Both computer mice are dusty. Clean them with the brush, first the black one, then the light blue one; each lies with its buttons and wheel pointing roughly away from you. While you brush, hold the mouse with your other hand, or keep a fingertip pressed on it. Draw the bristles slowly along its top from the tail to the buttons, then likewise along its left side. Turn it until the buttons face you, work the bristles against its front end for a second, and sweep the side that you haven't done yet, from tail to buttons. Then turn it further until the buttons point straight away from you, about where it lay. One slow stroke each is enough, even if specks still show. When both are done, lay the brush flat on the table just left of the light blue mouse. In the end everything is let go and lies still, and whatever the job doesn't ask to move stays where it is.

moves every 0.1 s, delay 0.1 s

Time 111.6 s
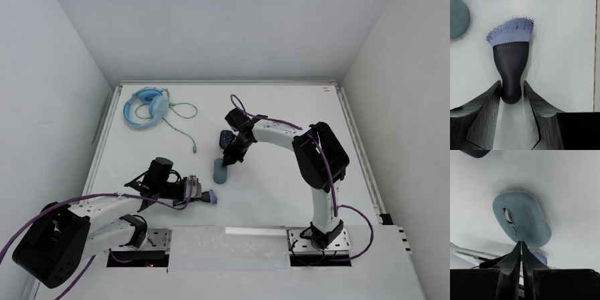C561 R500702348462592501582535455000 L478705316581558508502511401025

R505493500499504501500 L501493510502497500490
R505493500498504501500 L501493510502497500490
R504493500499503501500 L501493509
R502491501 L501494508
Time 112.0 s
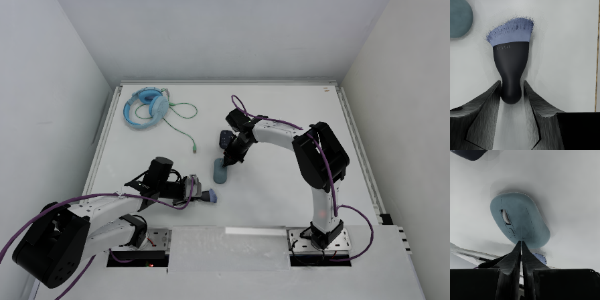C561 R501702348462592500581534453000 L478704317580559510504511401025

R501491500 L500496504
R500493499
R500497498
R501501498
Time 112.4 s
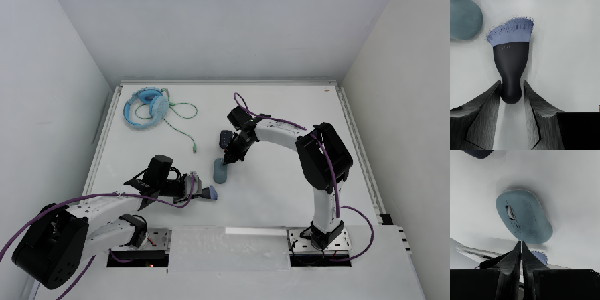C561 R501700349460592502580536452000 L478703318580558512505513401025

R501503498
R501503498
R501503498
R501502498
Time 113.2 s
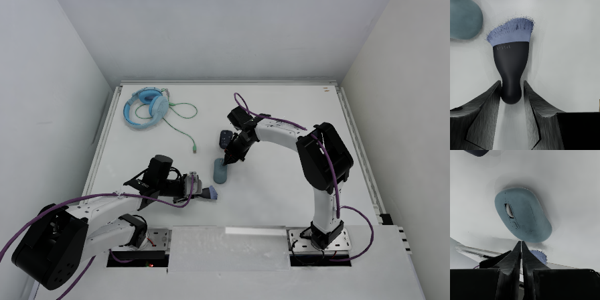C561 R501700348460592501580535452000 L478703318580558512505513401025

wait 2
R499506502 L500501503499500501490
R498510504 L500501506
R498513505500499500500 L501500508498499502490
R497514506 L502498509
R498516506 L503496507
R499516506 L501498504
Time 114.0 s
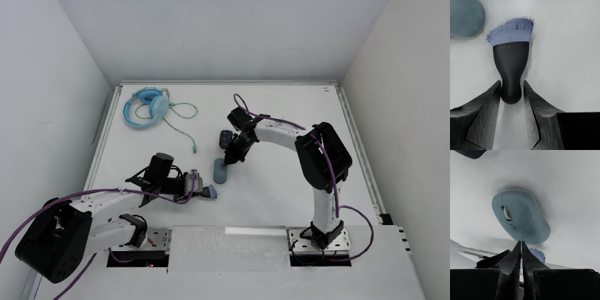C561 R501701348461592500580534451000 L478703320579560511506510401025

R500515506 L501499503
R501516505 L501499503
R501515504 L501498503
R499513505 L501498502
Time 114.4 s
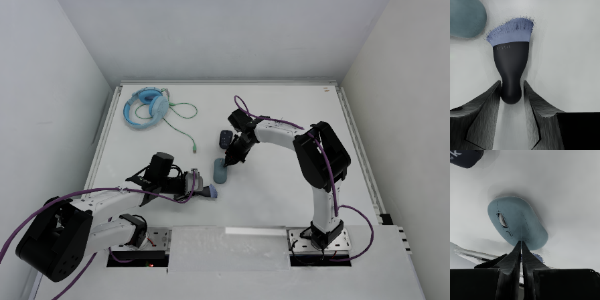C561 R502703348461592501580534451000 L478703320579560511506510401025

R498510505 L500499502
R498509505
R499509504
R499510504
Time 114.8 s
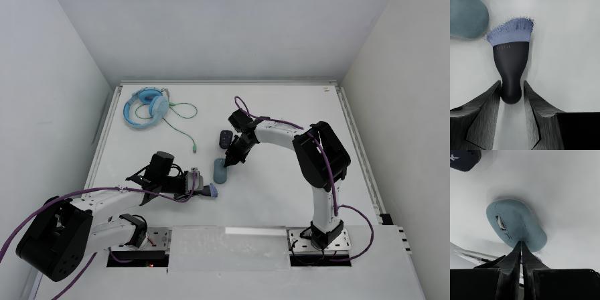C561 R502704349461592501580535451000 L478703321579560511507510401025

R499509504
R500509503
R501508503
R502508503
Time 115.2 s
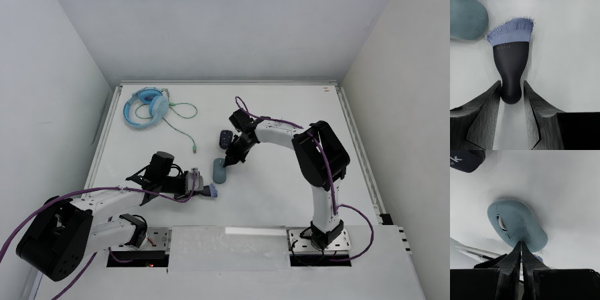C561 R501704349458591499579537452000 L478703321579560511506511401025

R502508504501500497500
R509517498499500493500 L501499505500499500490
R515526493497501489500 L501498510499498501490
R515526493497501489500 L502497514499497502490
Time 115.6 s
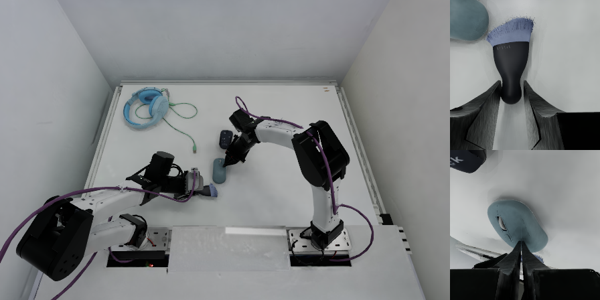C561 R501704349457590499579537452000 L478703321579560511506511401025

R515525493497501489500 L502496516499497502490
R515525493497501489500 L501497515498497502490
R515525493497501489500 L500499515497497503490
R515525493497501489500 L500500513497496503490
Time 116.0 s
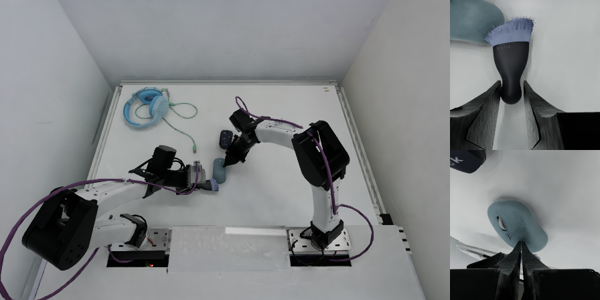C561 R501704349457590499579537452000 L479701326578562513508510401025

R515525493498501489500 L500500511497497503490
R515525493498501489500 L500500509497496503490
R515525493497501489500 L499500509496496503490
R515525493497501489500 L499498510496496503490
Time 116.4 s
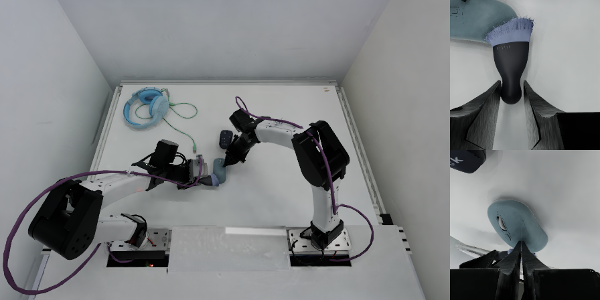C561 R501704349457590499579537452000 L479701330576564513510509401025

R515525493498501489500 L499496511497495503490
R515525493498501489500 L499495515498495503490
R515525493498501489500 L500494518499494503490
R515525493497501489500 L500494521500494503490
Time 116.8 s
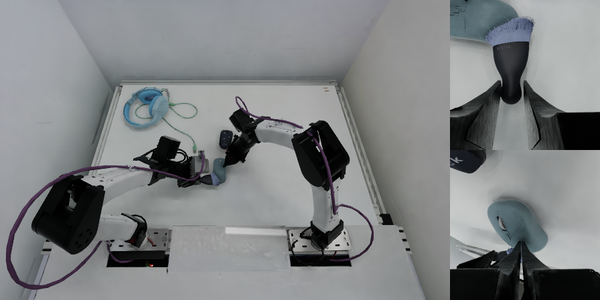C561 R501704349457590499579537452000 L479700331574566511510504401025

R515525493497501489500 L500494524502493502490
R515525493498501489500 L500493527503493502490
R515525493498501489500 L501493529505492502490
R515525493497501489500 L501493532505492503490
